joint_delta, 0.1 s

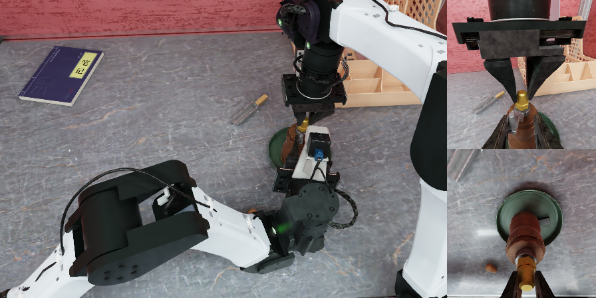R joints 21 111 98 -78 -1 22, 336 -171 132, -2 0 -100, -1 -100 0, 17. L joints -75 133 75 57 -66 1, 283 -161 134, 99 -16 -2, -17 -99 -3, 28. Camera -117 4 714, 56 -3 -83, -5 -100 0

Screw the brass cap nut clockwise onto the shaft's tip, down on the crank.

R498502503502505797496 L500500500500500500499
